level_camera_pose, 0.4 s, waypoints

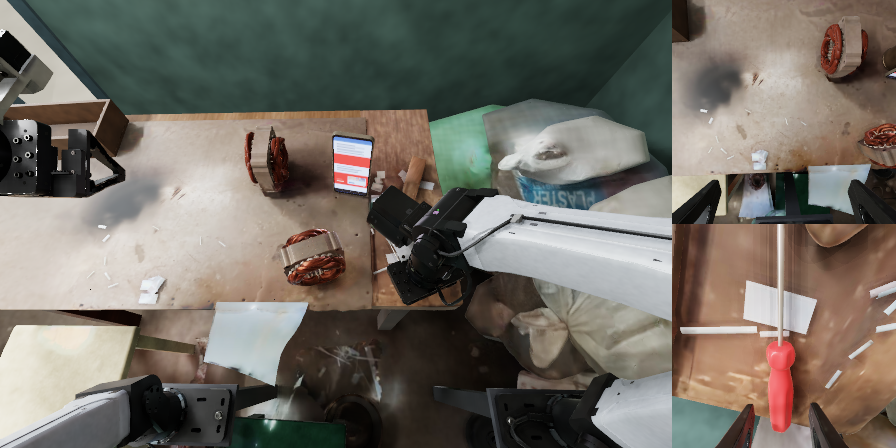R 125 546 141, 3 100 -2, 93 -2 38, 41. L -315 278 209, 3 90 44, 100 -2 -4, 95. Camera 563, -3 90 44, 100 4 0
R531636285503600498593498538041 L421569302503590544600498496095

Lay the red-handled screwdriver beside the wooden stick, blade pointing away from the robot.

R530639287501600500593499538035 L433575296499583556600500501089
